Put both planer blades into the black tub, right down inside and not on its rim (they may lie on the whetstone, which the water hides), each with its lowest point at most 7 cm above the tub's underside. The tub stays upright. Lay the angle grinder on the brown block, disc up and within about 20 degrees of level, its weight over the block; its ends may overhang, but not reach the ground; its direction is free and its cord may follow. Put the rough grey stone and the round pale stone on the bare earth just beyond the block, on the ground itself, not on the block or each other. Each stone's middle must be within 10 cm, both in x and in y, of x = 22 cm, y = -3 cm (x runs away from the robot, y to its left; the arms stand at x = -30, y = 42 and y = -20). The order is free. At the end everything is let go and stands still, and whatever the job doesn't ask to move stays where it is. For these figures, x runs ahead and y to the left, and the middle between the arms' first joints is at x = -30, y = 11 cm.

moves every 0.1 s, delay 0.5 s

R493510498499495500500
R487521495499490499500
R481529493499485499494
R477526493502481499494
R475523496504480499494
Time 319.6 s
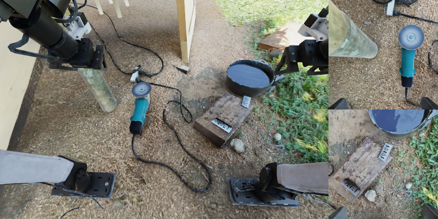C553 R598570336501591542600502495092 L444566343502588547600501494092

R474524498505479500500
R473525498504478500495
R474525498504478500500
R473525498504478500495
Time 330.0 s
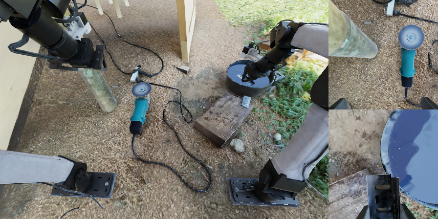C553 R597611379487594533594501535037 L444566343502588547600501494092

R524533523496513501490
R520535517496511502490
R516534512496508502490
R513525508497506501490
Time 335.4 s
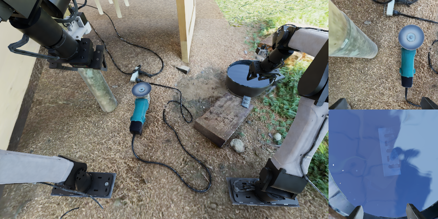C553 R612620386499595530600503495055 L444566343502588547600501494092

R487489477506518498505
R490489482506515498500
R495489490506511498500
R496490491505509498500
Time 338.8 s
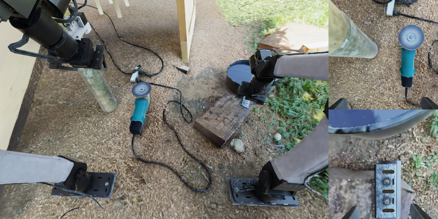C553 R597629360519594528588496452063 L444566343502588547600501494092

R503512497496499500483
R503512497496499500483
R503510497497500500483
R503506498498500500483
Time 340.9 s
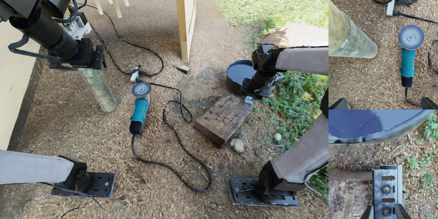C553 R599626360520595523588493452028 L444566343502588547600501494092

R497472506507500500490
R498481504505500500490
R498493501
R498501499
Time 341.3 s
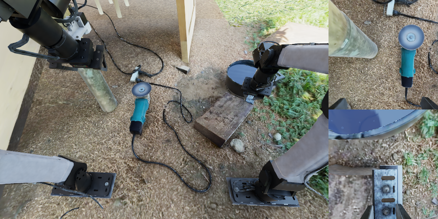C553 R599623359519596520588492453028 L444566343502588547600501494092

R498503500
R498502501
R498502502
R498502502
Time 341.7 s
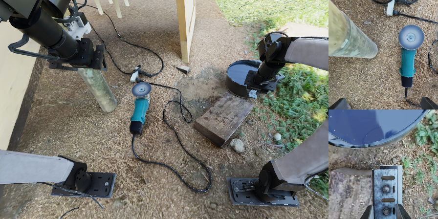C553 R599615360520594526588495452028 L444566343502588547600501494092

R499502502
R499502502
R500502501
R500502501
R500502501
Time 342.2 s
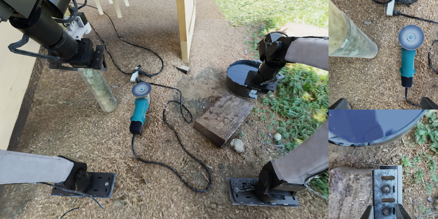C553 R599615360520595526588495452028 L444566343502588547600501494092

R505500513
R510498524500499500490
R514498533500497500490
R517500533499495500490
R520503530498493501490
R521504530498491501490
R519506531498489501490
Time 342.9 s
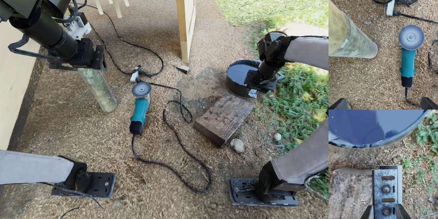C553 R599615362520594527588495452028 L444566343502588547600501494092

R518507531498487501490
R518508531498486501490
R518509531498486501490
R518514530498486501490
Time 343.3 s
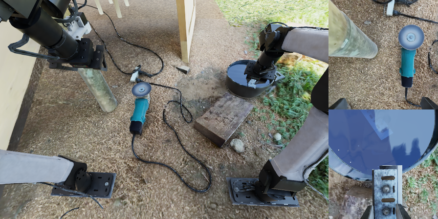C553 R603613376518594530589498454028 L444566343502588547600501494092

R517518529498487501490
R511518516497490501490
R510521512497492501490
R509521510497493501490
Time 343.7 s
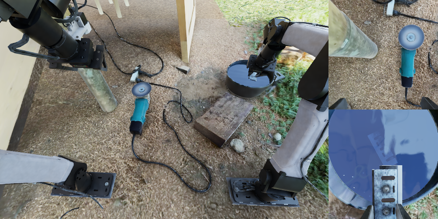C553 R608613386515593533592499461028 L444566343502588547600501494092

R511521514498494501490
R510518508498495501490
R509519504497496500490
R507516502498497500490
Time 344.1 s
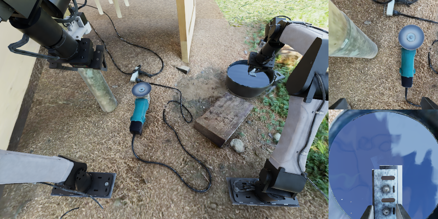C553 R613616398511593535595500470028 L444566343502588547600501494092

R508516504499497500490
R508517504
R508516506
R509515507
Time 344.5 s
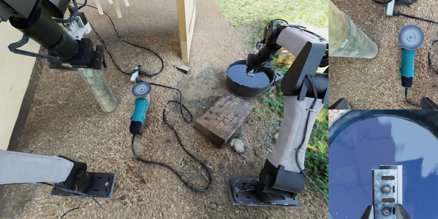C553 R615621402509593535596501474028 L444566343502588547600501494092

R510513508
R510511508
R510509508
R509507506
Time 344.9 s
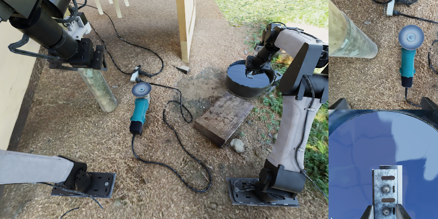C553 R615624403509594534597500475028 L444566343502588547600501494092

R508506505
R508506505
R508506505
R508506504
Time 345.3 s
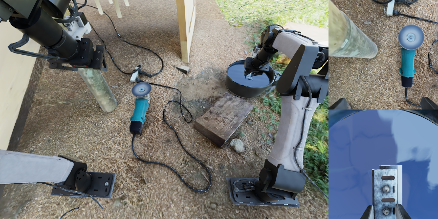C553 R615626403508594533597500475028 L444566343502588547600501494092

R507505504
R504503502
R501502502
hold
hold
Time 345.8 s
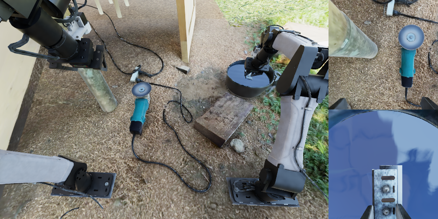C553 R616627404508594534597500475028 L444566343502588547600501494092

hold
hold
hold
R499500500499500500517
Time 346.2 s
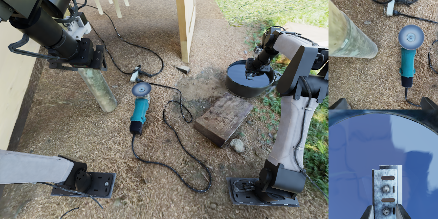C553 R618628405508593535597500476028 L444566343502588547600501494092

R499500499499500500517
R499500499499500500512
R498502496
R499502496
R499502496
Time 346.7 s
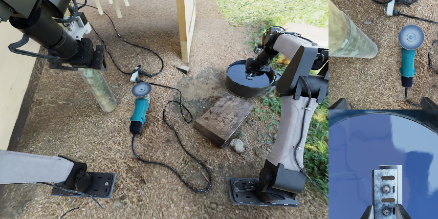C553 R618628405508593535597500476028 L444566343502588547600501494092

R497490488
R495479480
R492471470498498500500
R489460462500496500500
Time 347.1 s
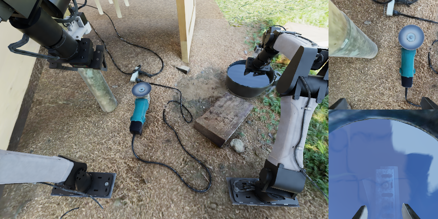C553 R618628406508593536597500476044 L444566343502588547600501494092

R487456460502493499505
R485460459503491499505
R484474459503489499505
R483486460503488500500
R484491462504487500505
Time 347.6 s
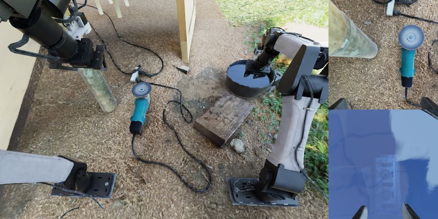C553 R616628400507595531597500477044 L444566343502588547600501494092

R485491464505486499500
R485488465506486499505
R486488466507486499500
R486489465506486499505
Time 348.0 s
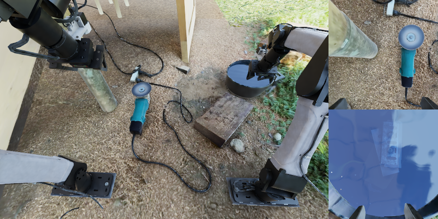C553 R612620386504596529599500485050 L444566343502588547600501494092

R486492464506486499500
R485493463505485499505
R485495462505485500500
R485495461504486500505
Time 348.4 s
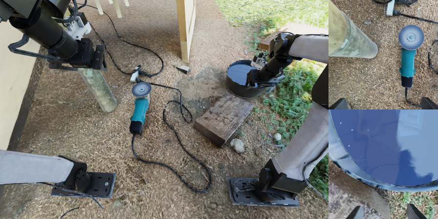C553 R606622372499596527600501498056 L444566343502588547600501494092

R485496461504486500500
R484497460504486500505
R483499459503485500500
R483500458503486500505
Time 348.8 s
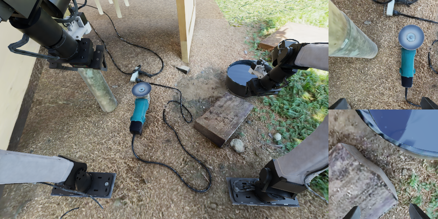C553 R601622359496596527599501511062 L444566343502588547600501494092

R482501457502486500500
R481503455501486501500
R481505453500487501500
R480508451499488502500
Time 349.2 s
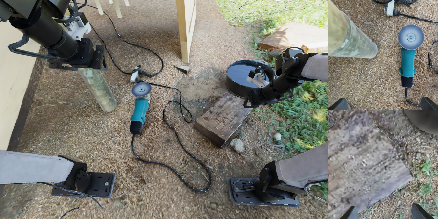C553 R596622347492596527597501525068 L444566343502588547600501494092

R480511449498490502500
R484508463498493502500
R485509466498494502505
R486510468498495502505
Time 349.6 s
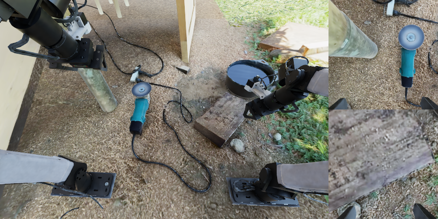C553 R592622337490595529593499536071 L444566343502588547600501494092

R485512466498496502500
R488509474499497502500
R488509477498497502500
R488509478498497502500
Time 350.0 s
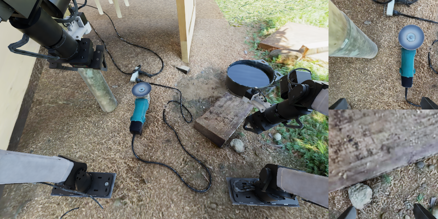C553 R588624324487595527589499545072 L444566343502588547600501494092

R488509478498498502500
R489508479498498502500
R490509480498499502500
R491509481498499502500
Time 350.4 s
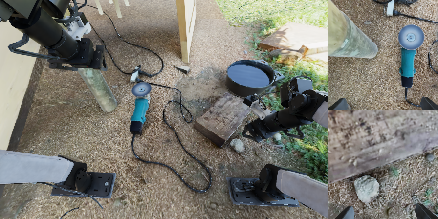C553 R586626317487595527589499546076 L444566343502588547600501494092

R491509481498499502500
R491509481498499502500
R492508484498499502500
R493507486498500502500
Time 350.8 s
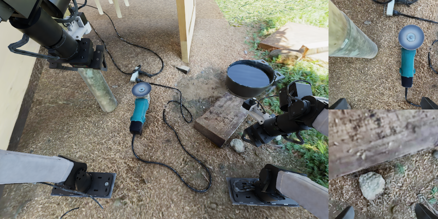C553 R584627314487595528588498548076 L444566343502588547600501494092

R494506488498500502500
R494506489498500502500
R494507489498500502500
R494507489498500502500
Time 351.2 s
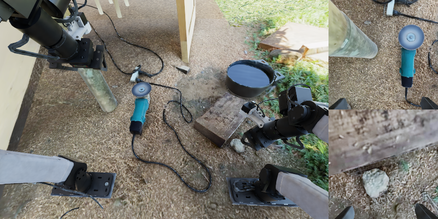C553 R583628312486595528587498549076 L444566343502588547600501494092

R495505491498500502500
R497502495
R498501498
hold
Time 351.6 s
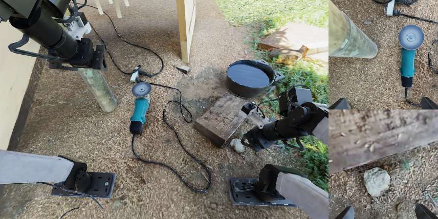C553 R583628311486595528587498549076 L444566343502588547600501494092

hold
hold
hold
R501511509504500499500
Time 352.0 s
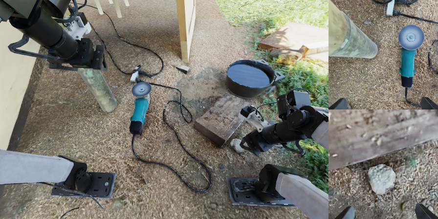C553 R582629309485595526587500549076 L444566343502588547600501494092

R502523519508500498500
R500530519507499498500
R500527521507500498500
R501521520506500499500
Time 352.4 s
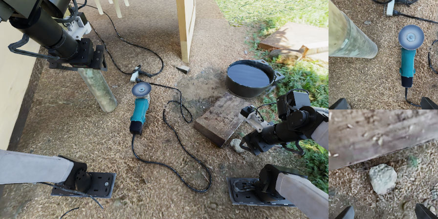C553 R582629308485595526587501549076 L444566343502588547600501494092

R502518518505501499500
R502513518505501498500
R502510518505501498500
R501509514504501498500
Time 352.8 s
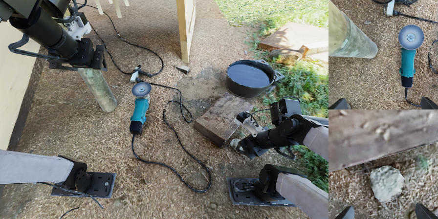C553 R580638308484595525587502550076 L444566343502588547600501494092

R502510508502501498500
R503507506
R504504507502501498500
R505501509503501498494
